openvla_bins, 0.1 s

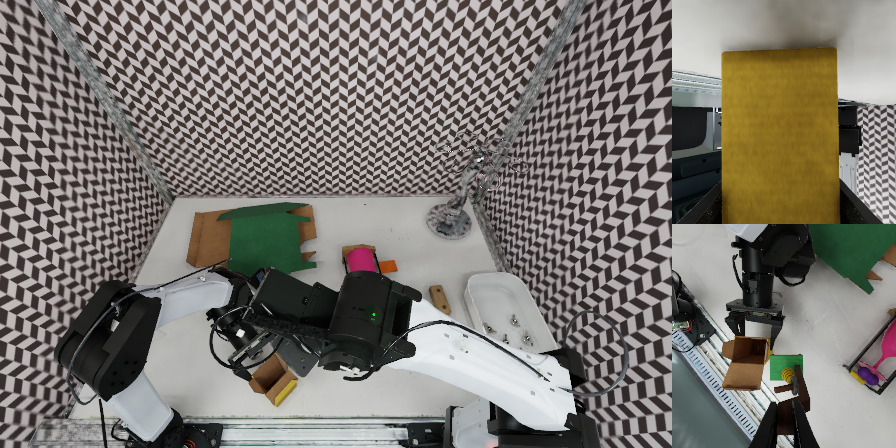R -64 179 493, -36 33 88, 63 -61 48, 12. L -143 330 650, 62 78 -6, 72 -54 43, 64. Camera 797, -1 -64 -77

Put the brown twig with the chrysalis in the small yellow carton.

121 135 124 128 128 129 15 128 128 128 128 128 128 161
